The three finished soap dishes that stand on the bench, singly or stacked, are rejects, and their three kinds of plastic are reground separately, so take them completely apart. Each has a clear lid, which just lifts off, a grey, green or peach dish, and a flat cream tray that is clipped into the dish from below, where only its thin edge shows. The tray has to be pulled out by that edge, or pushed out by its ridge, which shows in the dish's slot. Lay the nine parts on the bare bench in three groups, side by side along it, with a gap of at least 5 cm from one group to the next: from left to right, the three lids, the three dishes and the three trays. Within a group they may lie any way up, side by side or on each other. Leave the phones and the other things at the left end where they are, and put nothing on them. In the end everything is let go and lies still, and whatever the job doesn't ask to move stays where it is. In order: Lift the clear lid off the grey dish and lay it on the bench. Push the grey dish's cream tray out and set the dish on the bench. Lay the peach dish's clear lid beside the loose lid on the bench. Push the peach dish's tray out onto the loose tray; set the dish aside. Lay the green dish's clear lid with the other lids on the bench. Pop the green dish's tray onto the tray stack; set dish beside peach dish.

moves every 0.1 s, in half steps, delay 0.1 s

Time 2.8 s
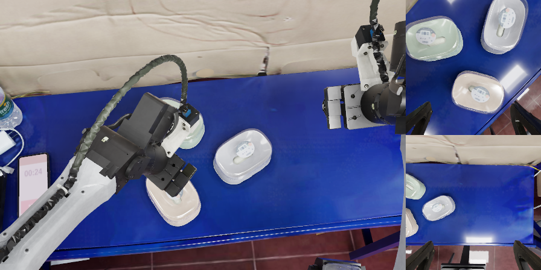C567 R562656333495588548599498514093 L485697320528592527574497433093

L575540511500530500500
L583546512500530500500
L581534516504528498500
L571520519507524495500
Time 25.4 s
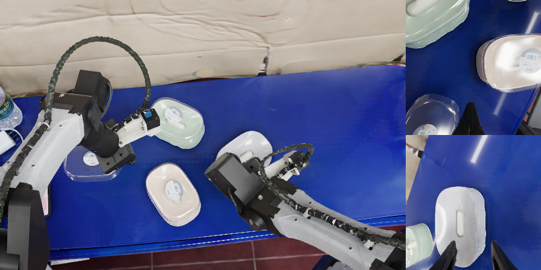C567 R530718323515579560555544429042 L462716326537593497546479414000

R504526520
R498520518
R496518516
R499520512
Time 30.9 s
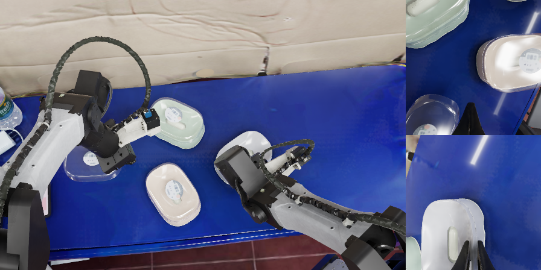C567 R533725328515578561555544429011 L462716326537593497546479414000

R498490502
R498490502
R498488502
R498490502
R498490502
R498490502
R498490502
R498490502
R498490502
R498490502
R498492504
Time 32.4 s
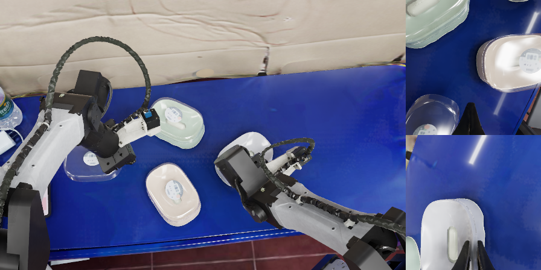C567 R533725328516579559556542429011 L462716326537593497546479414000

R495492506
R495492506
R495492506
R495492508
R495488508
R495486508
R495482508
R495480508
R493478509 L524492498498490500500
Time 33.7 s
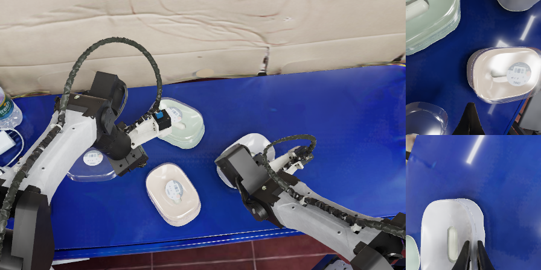C567 R534722326516580557557540428011 L470715324537593495550475417000

R515450513508484503490 L575466509498458500500
R529470511506474501490 L575466511498456500500
R539484510504468500490 L579466512498454500500
R538494506502460498490 L583470512498454500500
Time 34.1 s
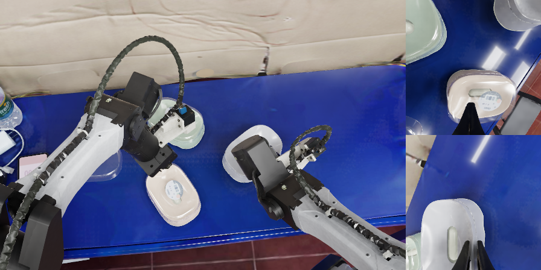C567 R539715327512579560559543432011 L484712322537593496562471427000

R529494509504454500490 L583478512498454500500
R523492512506452503490 L581486514496454500500
R521492514508450503490 L581496514494452499500
R519490516510446503490 L583500514494452499500
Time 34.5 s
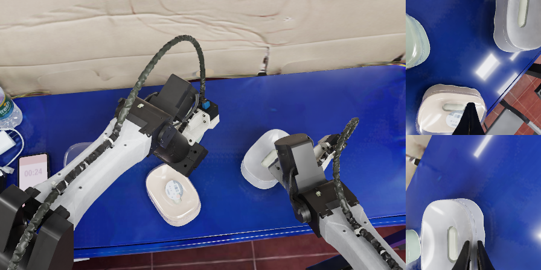C567 R548715327503581558569540439011 L498708322539592500574469440000

R517490516510446503490 L583498514496454498500
R516486518512444503490 L585496516498454496500
R517486516512444503490 L587496516498452496500
R519486516512444503490 L587496518498452496500
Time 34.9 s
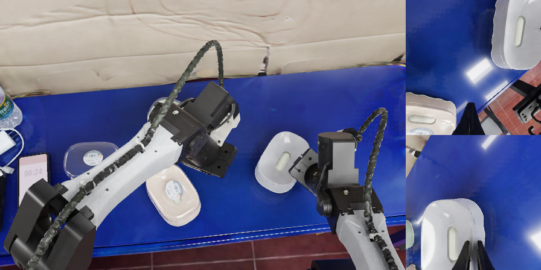C567 R556716327491582556577541452011 L512708320539592502583466456000

R519486516512444503490 L589496519498454496500
R518478520514442503490 L587494516500454496500
R520474522518442502490 L587494516500454496500
R522476522518444502490 L587492514501454494500
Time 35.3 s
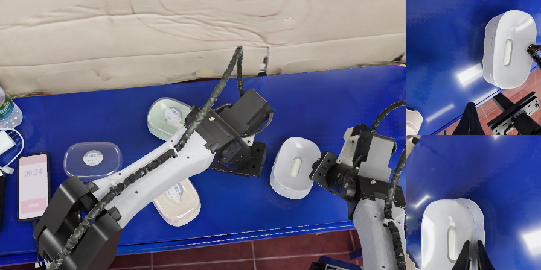C567 R563717327479583552584542466011 L527707320540592506589463473000

R524480518516444502490 L587492516501454494500
R527482517516446504504 L583492516501454494500
R529492515516444504500 L581496516500454496500
R527500511516446504490 L575504513498456498500
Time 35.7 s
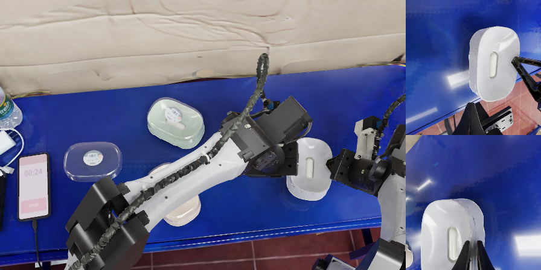C567 R570716328468582547589544485011 L543706320542590512591459490000

R521504508514452503490 L561510514498462500500
R507510509514464503504 L541524516500470502500
R495512510514476503500 L525532516502476504500
R489516509512484503490 L516534518504482504500
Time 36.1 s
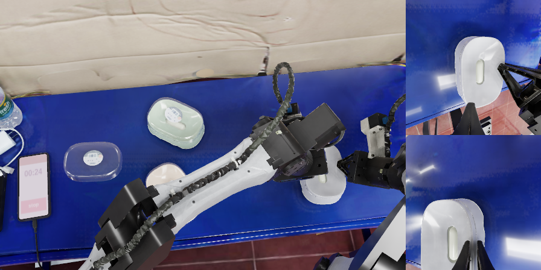C567 R575719328459581542590544503011 L554707320543589516590456504000

R491516511512492505490 L516530520504484502500
R491514509510496505504 L513518515506488501500
R491508509507498507500 L512514517508492501500
R493502511508498505490 L512512517508494499500
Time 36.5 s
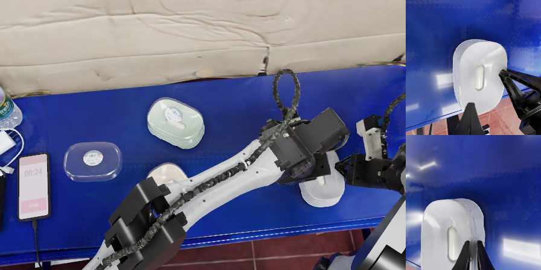C567 R575721328458581541590543507011 L555711321540590516590458510000

R493500511507498507490 L514516519508496499500
R491500509507498507504 L514520519508496501500
R491500509507498507500 L514522519508496501500
R491500509507498507490 L514516517508496499500
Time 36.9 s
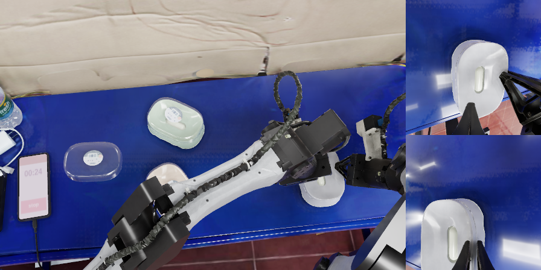C567 R575721328458581542590543507011 L556713321540590516590458510000

R491500509507498507490 L510510517508496499500
R493500509507498507504 L509504515510496499500
R491500509505498507500 L507504515508496501500
R491500509505498507490 L507504513508496501500
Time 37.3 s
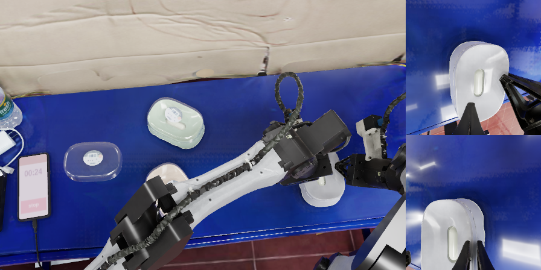C567 R575721329458581542590543508011 L557714322540590516590458510000

R491500509505500507490 L505506515508496501500
R491500509505500507504 L503506512508496501500
R491500509505500507500 L503506512508496501500
R491500509505500507490 L503506512508496501500
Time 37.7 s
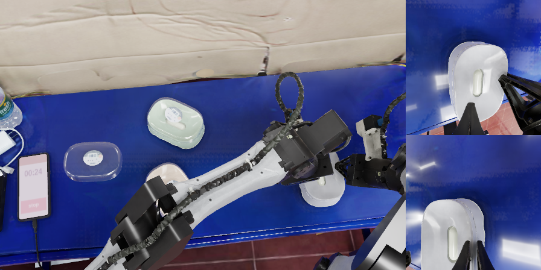C567 R575721329458581542590543508011 L558714322541590517590457510000

R493500509505500507490 L503506512508496501500
R493502507505500507504 L503506512508496503500
R494502503503500506500 L501508510506498503500
R494502503502500504490 L501508508
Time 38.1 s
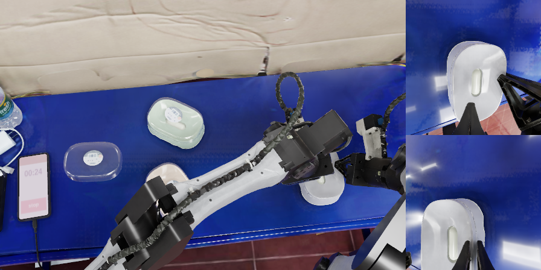C567 R575721329457579543590544509011 L558714322541590518590457510000

R494502503 L501506508
R496502502502500504504 L501506508
R496502502 L501506508
R496502502 L501506508
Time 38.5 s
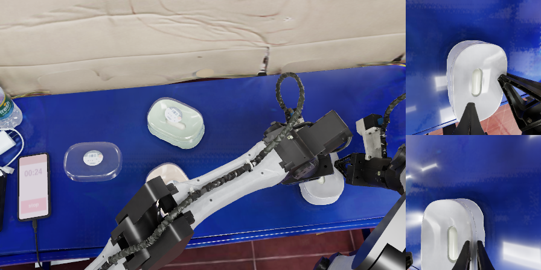C567 R575721330457579544589544509011 L558714322541590518590457510000

R494502501500500504490 L501506508
R494502501 L501506508
R496502502500500504504 L501504506
L501500506
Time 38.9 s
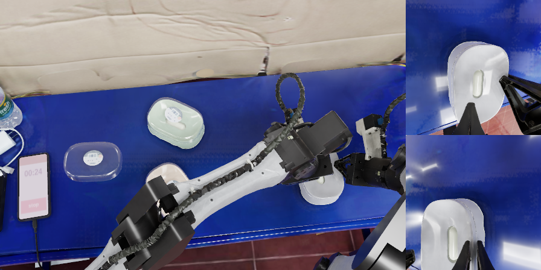C567 R574721330457579544589544509011 L558715323539590519590458510000

L504496504
R496500502502500504490 L504496502
R496500502 L504496502
R496500502502500502504 L504496502
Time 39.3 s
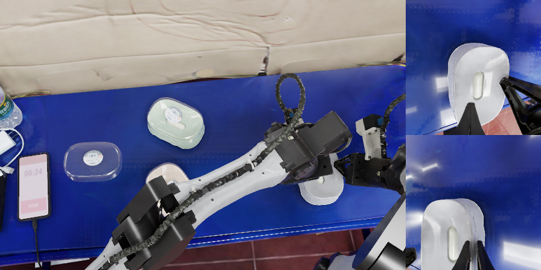C567 R574721330456579543589544509011 L558716323539590519590459510000

L504496502
L504496502
R498500500500500502490 L514510501
L524522498502504498500
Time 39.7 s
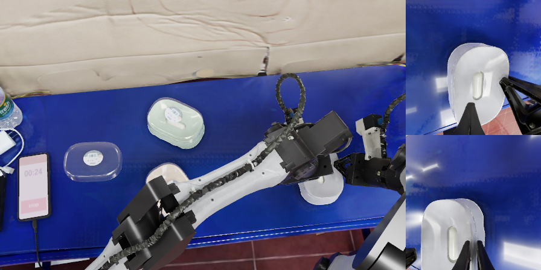C567 R574721330456579544589544509011 L558715323539590520590458510000

R498500500500500502504 L532538499
L532546499
L530546505
R496500500500500502490 L527542511
